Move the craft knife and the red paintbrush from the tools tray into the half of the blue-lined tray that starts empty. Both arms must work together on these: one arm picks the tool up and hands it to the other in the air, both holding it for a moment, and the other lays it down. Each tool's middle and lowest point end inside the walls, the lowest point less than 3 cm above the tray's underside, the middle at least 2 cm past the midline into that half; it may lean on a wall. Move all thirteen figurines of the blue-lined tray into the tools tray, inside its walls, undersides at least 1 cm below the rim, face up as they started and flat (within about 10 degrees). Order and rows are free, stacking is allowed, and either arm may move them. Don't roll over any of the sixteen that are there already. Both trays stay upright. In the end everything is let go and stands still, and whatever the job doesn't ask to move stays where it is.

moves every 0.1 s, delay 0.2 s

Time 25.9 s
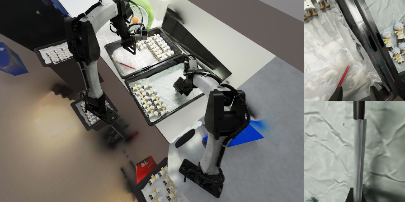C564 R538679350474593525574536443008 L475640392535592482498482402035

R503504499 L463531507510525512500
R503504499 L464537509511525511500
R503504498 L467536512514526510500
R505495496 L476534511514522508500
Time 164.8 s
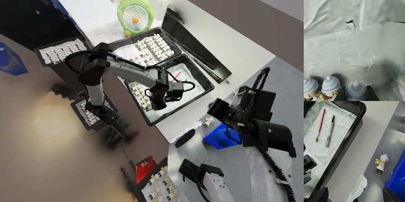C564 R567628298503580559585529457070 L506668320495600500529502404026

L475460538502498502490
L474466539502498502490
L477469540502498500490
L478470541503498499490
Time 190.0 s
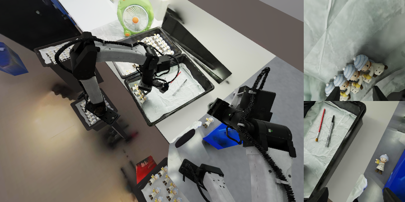C564 R567628298503580559585529457070 L493663339493599489468487406041

L500501491
L501501491
L502500491
L502500492
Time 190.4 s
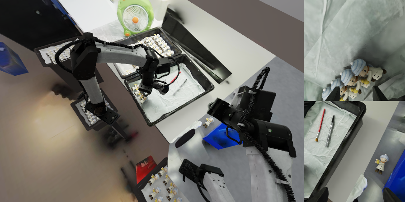C564 R567628298503580559585529457070 L493665338494599489467487406041

L502499493
L501497494
L501495495
L500494495
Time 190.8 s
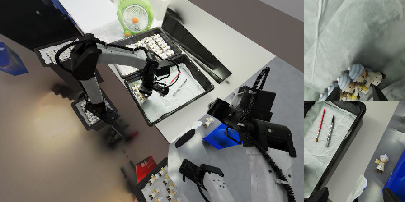C564 R567628298503580559585529457070 L493667336494599489467487406041

L500494495
L500494495
L499494496
L499494497
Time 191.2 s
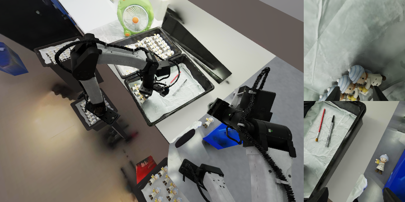C564 R567628298503580559585529457070 L494667336495599489468488406041

L499496498
L498498499
L498500499
L498500500
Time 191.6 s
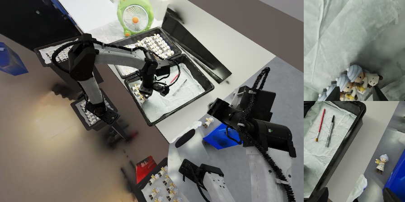C564 R567628298503580559585529457070 L494666335497599488469488406041

L498500500
L498500500
L498500500
L498500500
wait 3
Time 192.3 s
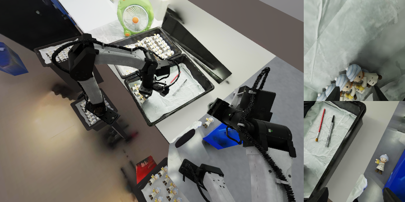C564 R567628298503580559585529457070 L494666335497599488469488406041

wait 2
L501505500501501503500
L502511499502501506500
L502518499502501506500
L501522500502500505500
L502518504503500502500
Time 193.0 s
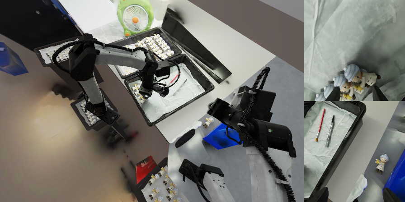C564 R567628298503580559585529457070 L493667334494599487468486406041

L502518505503500501500
L502519505503500501500
L502520504503500501500
L502520504503500500500
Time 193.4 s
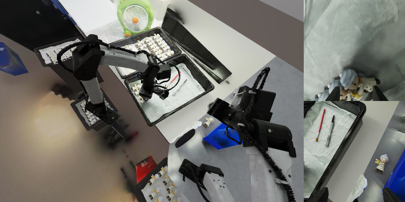C564 R567628298503580559585529457070 L493670333491599487468485406041

L503517505504500500500
L502514506504500500500
L499513507504500500500
L497512507503500501500
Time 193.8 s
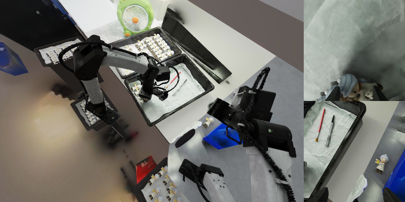C564 R567628298503580559585529457070 L492673333491599487468484406041

L496511506503500501500
L496510505503500502500
L497508504503500502500
L497507504
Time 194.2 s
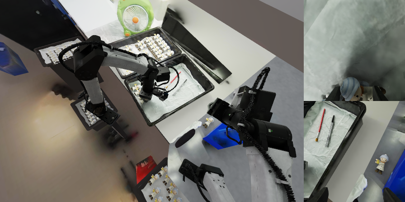C564 R567628298503580559585529457070 L493674333492599487468486406042

L497507505
L498506505
L499505504
L501504503
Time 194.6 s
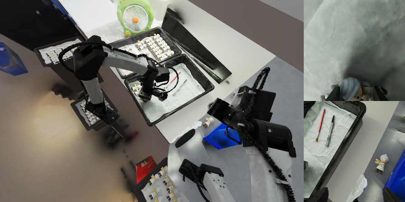C564 R567628298503580559585529457070 L492675333491599488468486406042

L501503502
L501502501
hold
hold
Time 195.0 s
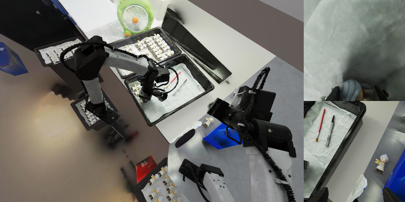C564 R567628298503580559585529457070 L492676334491599489468487406042

hold
L500500500499500500473
L500500500499500500473
L498499499499500501484
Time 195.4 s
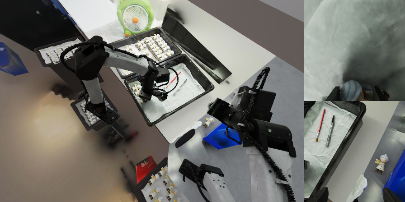C564 R567628298503580559585529457070 L492676334491599490468488406036

L496500498499500501487
L496500498499500501487
L496500498499500501487
L502495496
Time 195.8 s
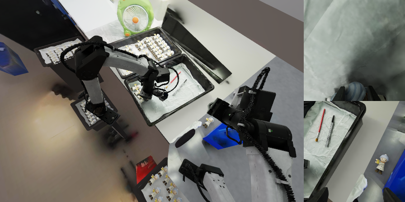C564 R567628298503580559585529457070 L493676335492599491468489406029

L508490494
L508477495
L508463497
L503447505
L498436512
L490430521
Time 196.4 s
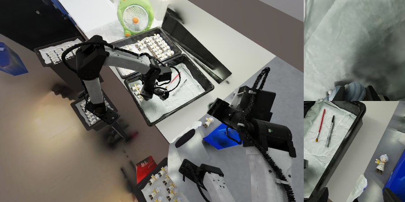C564 R567628298503580559585529457070 L494672334489599490469487406029

L484429528
L478442531500501498490
L475456531
L474470533500503500490
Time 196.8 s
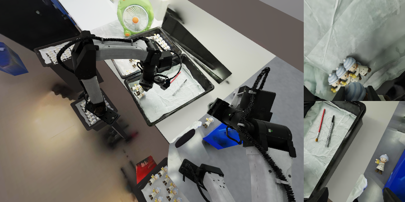C564 R567628298503580559585529457070 L493655342491599489473487405029

L476477536501503499490
L478481539502503497490
L480486540503503497490
L481490541503503498490
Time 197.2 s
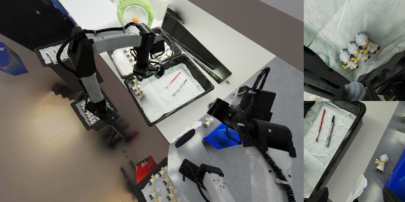C564 R567628298503580559585529456070 L484649353490598486476484404029

L482492542503503498490
L483496543502503498490
L482497543502503498490
L483500542503503498490
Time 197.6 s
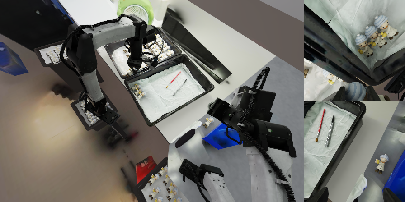C564 R567628298503580559585529456070 L477648365491599486479484404029

L483502542503503498490
L485508541504503498490
L486512543505503498490
L489519541506503497490
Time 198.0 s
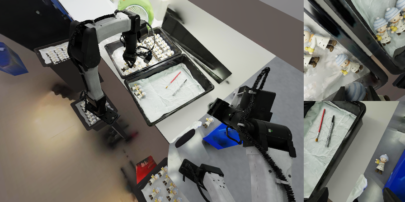C564 R567628298503580559585529456070 L470651376490598483481482403029

L491522540507503497490
L497516532507503497490
L497517526506503497490
L497518521505503498490
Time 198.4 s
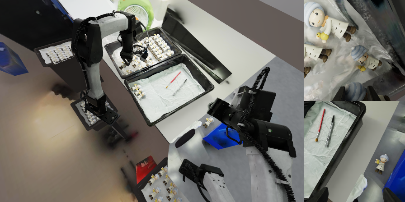C564 R567628298503580559585529456070 L464658386491598483482482403029

L496519519504502498490
L497517518504502499490
L499511516505502499490
L501509512505502499490
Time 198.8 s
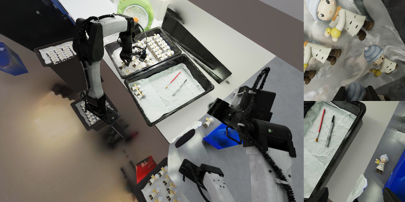C564 R567628298503580559585529456070 L462663389491598484482482403029

L501508510505502498490
L501509509504502499490
L502509509504502499490
L502508510504502498490
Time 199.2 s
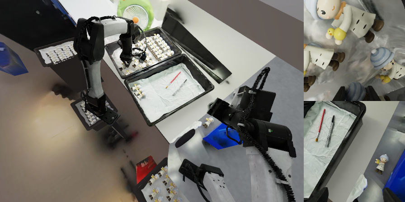C564 R567628298503580559585529456070 L462667390491598484481483403028

L502510508504502499490
L502507508504501499490
L502504509504501499490
L503501510504501499490
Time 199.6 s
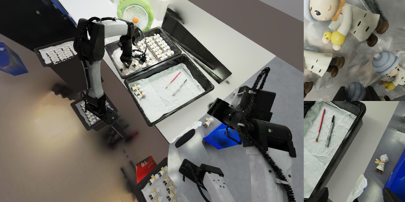C564 R567628298503580559585529456070 L462669390491598485481483403028

L502501509504501499490
L502501508503501499490
L502501508503501499490
L501500507
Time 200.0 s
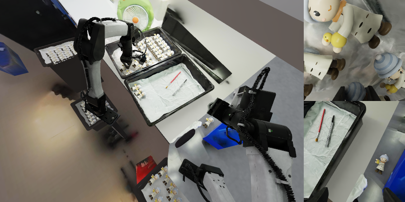C564 R567628298503580559585529456070 L462670390492599485481484403028

L501500506
L501499504
L501499503
L500498503
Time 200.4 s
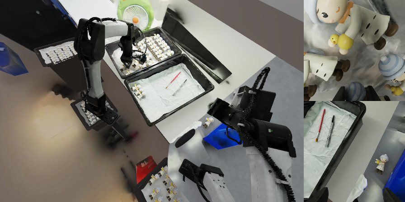C564 R567628298503580559585529456071 L462670391492599487480486403028

L500498502
L500498502
L501498502
L501498501
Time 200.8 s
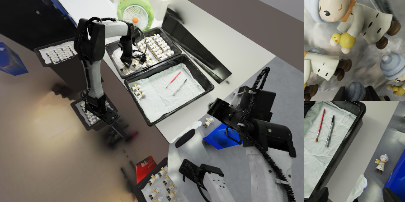C564 R567628298503580559585529456071 L462670392492599487480486403028

L501498501
hold
hold
hold
hold
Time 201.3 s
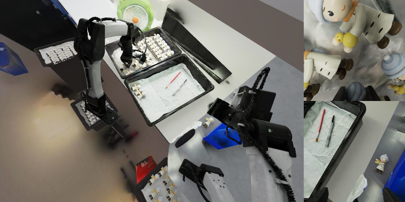C564 R567628298503580559585529456071 L462670392492599488480487403028

hold
L500500499500500500514
L500500499500500500508
L500500499500500500505
hold
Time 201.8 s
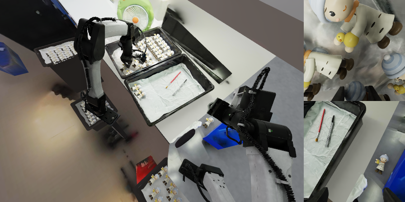C564 R567628298503580559585529456071 L462670392492599488480487403034

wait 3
L501488500
L501476500
L502458495500500500506
L502445488500499500506
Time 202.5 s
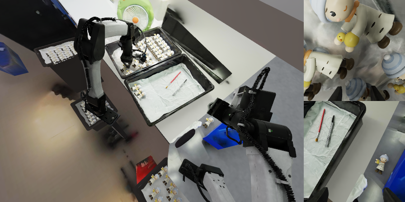C564 R567628298503580559585529456071 L462669393493599488480487403036

L507441472500498500500
L513440460501498499500
L518451452501497499500
L518463451500496499500
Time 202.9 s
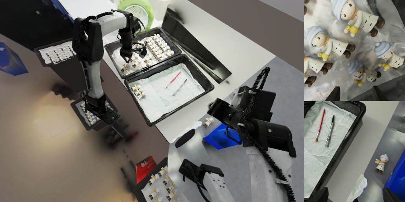C564 R567628298503580559585529456071 L465656392494599491479490403041

L517481453500494499500
L517494452499494498500
L516506450499493498500
L518511454500493497500
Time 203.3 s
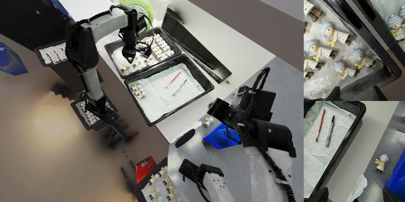C564 R567628298503580559585529456071 L471646380494600495478494403041

L522513460502493495500
L525514464503493494500
L527516465504493493500
L528516464504492492500
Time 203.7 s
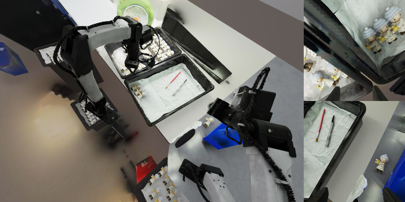C564 R567628298503580559585529456071 L475650365491599494479492403041

L528516465503492492500
L528515467503492492500
L522510477502492492500
L520509479502493493500
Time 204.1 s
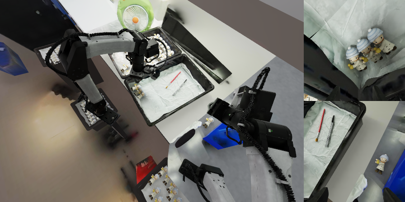C564 R567628298503580559585529456071 L481656353492600497480495402041

L518507481501493493500
L517507480501494493500
L515507481501495494500
L511504487500495494500
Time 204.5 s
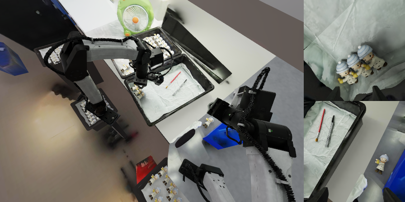C564 R567628298503580559585529456071 L486660347494600499482498402041

L509505491500496494500
L507506493500496495500
L506508493499497495500
L507508492499498495500
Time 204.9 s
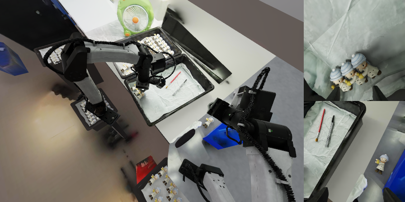C564 R567628298503580559585529456071 L488662344496600500484499401041

L507509493499498496500
L507509492499498496500
L506508493499498496500
L505507493499498497500
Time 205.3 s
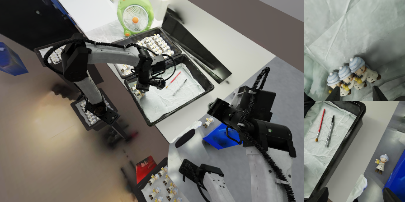C564 R567628298503580559585529456071 L489664343496600500485500401041

L504504494499498497500
L504503495499498497500
L503503495499498497500
L503503495499498497500
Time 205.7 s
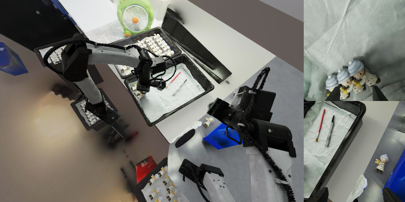C564 R567628298503580559585529456071 L490665343497600501485500401041

L503502496499498497500
L504499497499499497500
L503498498
L502498498
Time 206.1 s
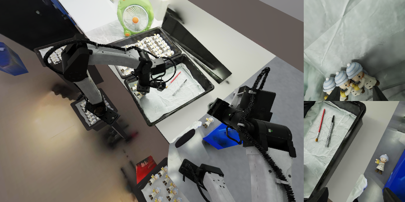C564 R567628298503580559585529456071 L490667342498600500486500401041

L501498499
hold
hold
hold
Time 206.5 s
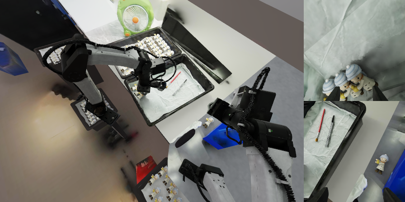C564 R567628298503580559585529456071 L491666341500600500487500401041

L501504502500500503500
L502509505500500506500
L502516505500500506500
L502521505501500506500
L503517505501500503500
L502517505502500502500
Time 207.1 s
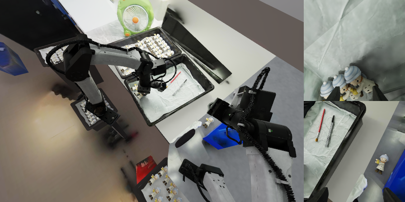C564 R567628298503580559585529456071 L490668341497600499487498401041

L498518504501500503500
L497519503501500504500
L497519504501500504500
L498516504501500504500
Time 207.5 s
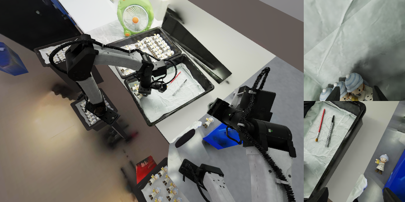C564 R567628298503580559585529456071 L491671342498600499487499401041

L494514504501500504500
L492512504501500504500
L490511504501500504500
L493508505501500503500
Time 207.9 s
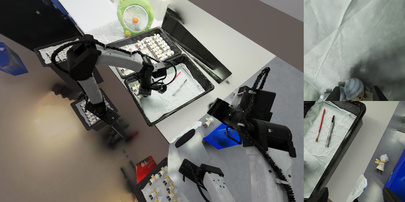C564 R567628298503580559585529456071 L491674342498600499487499401041

L495506505502501503500
L497505505502501502500
L496505505502501503500
L496504505502500503500
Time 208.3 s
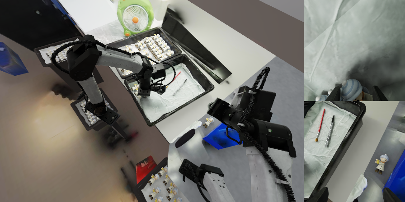C564 R567628298503580559585529456071 L490675341497600499487498401041

L496504505502500503500
L496504505502501503500
L497504504
L497504503
L497503503
L498501502
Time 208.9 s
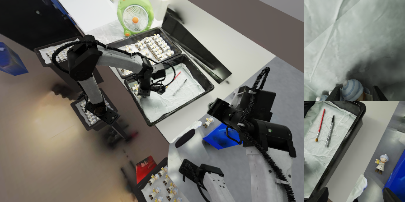C564 R567628298503580559585529456071 L490676342496600499487499401041

hold
hold
L500500500499500500473
L500500500499500500473
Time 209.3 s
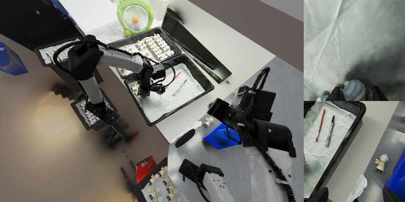C564 R567628298503580559585529456071 L489676342495600500486499401041

L500500499499499500485
L500500499499500500488
L500500499499500500488
L500500499500500500488
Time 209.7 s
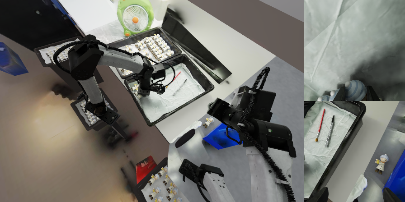C564 R567628298503580559585529456071 L489676342495600500486499401027

L502493497
L504485494
L504470496
L503455500
L500440508
L494429515
L485431522
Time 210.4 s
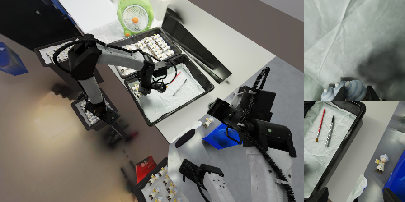C564 R567628298503580559585529456071 L491670343494600500486499401027

L477439526499499501490
L469456526498499503490
L467467525498499503490
L467477527499500502490
